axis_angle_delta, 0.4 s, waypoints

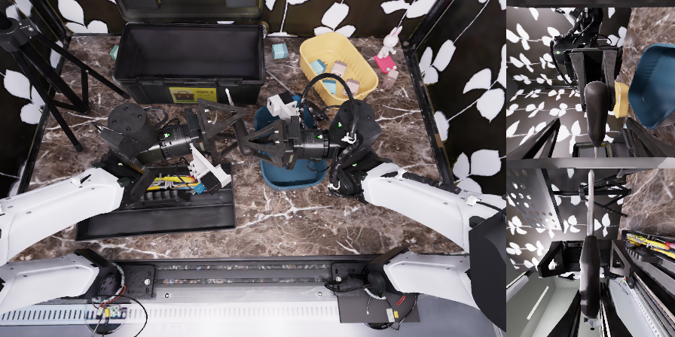R 235 -9 237, -1 100 -1, -2 -1 -100, 25. L 271 13 241, 27 -96 0, 1 0 -100, 92. Camera 0 0 700, 38 -3 -93, -1 -100 3

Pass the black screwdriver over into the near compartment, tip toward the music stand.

right position: 0.1 0.0 0.3; rotation: 0.36 -0.91 -0.20 1.1; gripper: 0.0
left position: 0.2 0.0 -0.1; rotation: 0.26 0.68 0.68 0.6; gripper: 9.3
